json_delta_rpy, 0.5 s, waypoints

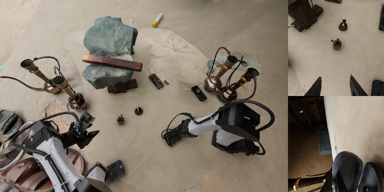R -139 -536 71, 23 -96 -18, 4 20 -98, 6. L 189 171 179, 22 -68 -70, -94 -33 2, 45. Camera -78 51 823, 42 -23 -88, -48 -88 0

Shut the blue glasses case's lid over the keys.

{"right": {"position": {"x": 0.0, "y": 0.3, "z": -1.3}, "rotation": {"roll": 0.5, "pitch": 0.0, "yaw": -0.3}, "grip": 0.26}, "left": {"position": {"x": 0.3, "y": -0.3, "z": 0.1}, "rotation": {"roll": -0.1, "pitch": -0.1, "yaw": -0.1}}}
